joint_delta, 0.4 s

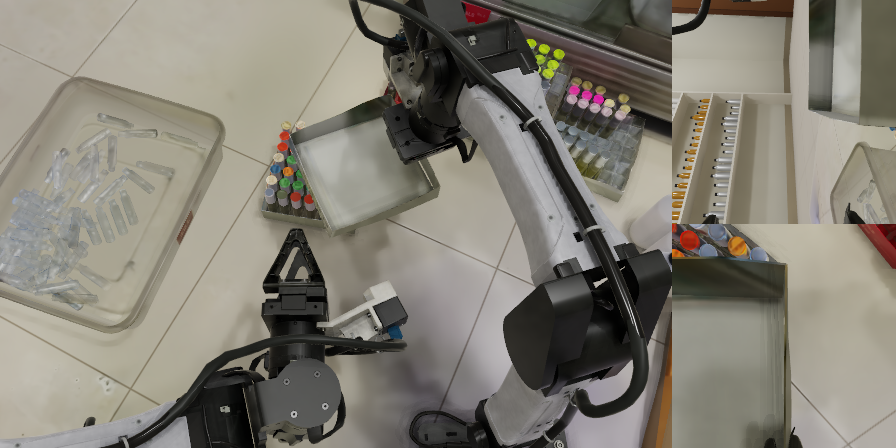R joints 14 102 102 -76 -1 -6, 366 -120 197, 23 9 -97, 34 -94 0, 4. L joints -78 55 26 18 -74 77, 207 29 245, 100 -5 -5, -5 -4 -100, 56. Camera -19 0 845, 39 -2 -92, -4 -100 0

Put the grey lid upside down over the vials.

R500500500500500500497 L448589470584497481501
